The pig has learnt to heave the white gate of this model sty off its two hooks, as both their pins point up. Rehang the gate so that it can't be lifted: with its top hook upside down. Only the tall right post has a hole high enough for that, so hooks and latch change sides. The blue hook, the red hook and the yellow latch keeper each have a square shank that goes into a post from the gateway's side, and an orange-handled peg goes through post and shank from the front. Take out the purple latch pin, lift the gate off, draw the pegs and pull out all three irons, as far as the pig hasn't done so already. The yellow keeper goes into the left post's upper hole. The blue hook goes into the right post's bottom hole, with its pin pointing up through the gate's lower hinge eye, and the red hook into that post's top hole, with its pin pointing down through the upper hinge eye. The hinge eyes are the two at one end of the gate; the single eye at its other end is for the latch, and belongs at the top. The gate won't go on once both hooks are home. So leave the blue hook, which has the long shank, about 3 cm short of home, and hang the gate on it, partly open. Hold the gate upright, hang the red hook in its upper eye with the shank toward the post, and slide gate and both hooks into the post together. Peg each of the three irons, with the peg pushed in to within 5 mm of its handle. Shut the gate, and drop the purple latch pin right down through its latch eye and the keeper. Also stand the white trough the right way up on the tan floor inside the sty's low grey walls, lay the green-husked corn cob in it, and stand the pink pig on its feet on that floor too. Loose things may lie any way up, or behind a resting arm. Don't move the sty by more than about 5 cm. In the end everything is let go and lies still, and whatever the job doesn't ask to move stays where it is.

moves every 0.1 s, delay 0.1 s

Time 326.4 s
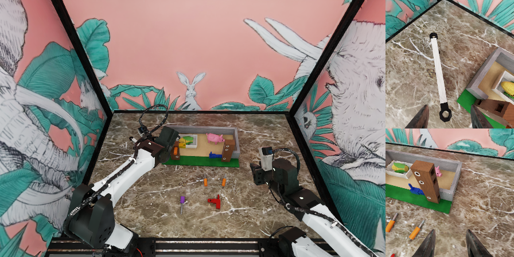C550 R569681344473552581595501531040 L457684367454567558578499562051

R510506481497479498500 L486515501497485506500
R504507482496480499500 L485511499497489506500
R499507484496481500500 L485507497498492506500
R497505486496483501500 L484504497498494507500
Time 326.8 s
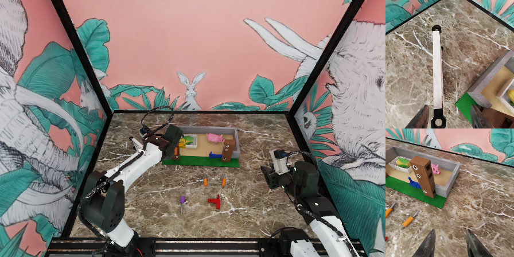C550 R577681340466552578591499540040 L457689369450569553572500569051

R495502488497485502500 L484504498498495507500
R495499490498486502500 L485504498498496507500
R494497492499488502500 L486503498498496507500
R495494494500490503500 L487502498498497507500
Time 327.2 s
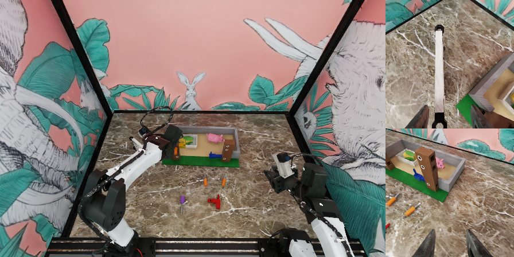C550 R580682337461554575588499547040 L456689369449569552571500570051

R495491495500491503500 L488502497498497507500
R497490495500491503500 L488502497498497507500
R497490496500492503500 L488502497498497507500
R494493497500493503500 L488502497498497507500
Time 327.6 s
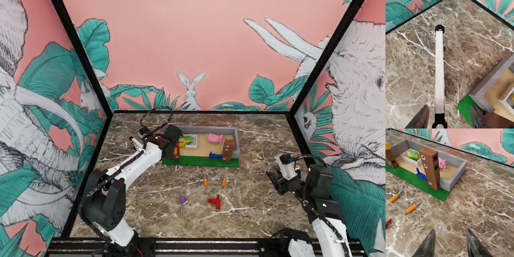C550 R581680335458552575586497551040 L455690369449569551571500571051

R492496498499494503500 L488501497498497507500
R492496499498494503500 L488501497498497507500
R493497499498495503500 L490501497498498506500
R494497500498496504500 L491500497499498505500
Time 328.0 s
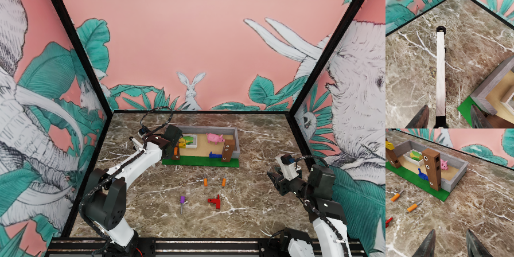C550 R581680335456551574585497553040 L455690370447568551570501571051

R494496500498497504500 L491500497498498505500
R495496500498497504500 L492501497498498505500
R495496501498497503500 L492501497498498505500
R495496501498497503500 L492500496498498505500
R495496501498497503500 L492500497499498505500
R495496501498497503500 L492500496499498505500
R495497500498497503500 L492500496498498505500
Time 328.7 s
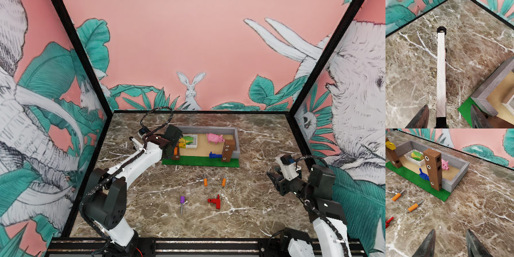C550 R581680335455551573585497553040 L454690370447568551570502571051

R495497500498497503500 L492500496498499504500
R496498499499498502500 L493500496498499504500
R497498499 L493500496498499504500
R497498500 L493500496498499504500
